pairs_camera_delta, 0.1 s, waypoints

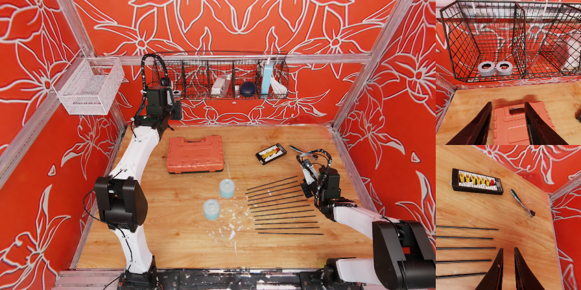R 377 135 927, 6 -25 97, 89 -43 -17, 17. L -177 -158 886, 8 -40 91, 100 5 -7, 50. Camera 877, 0 -65 -76

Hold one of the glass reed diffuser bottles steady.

R: position x=-19 y=-2 z=-2 rotation rx=-4.8 ry=-3.2 rz=-8.6 grip=-1 | L: position x=+16 y=+36 z=-31 rotation rx=+4.3 ry=+4.2 rz=+4.2 grip=+1
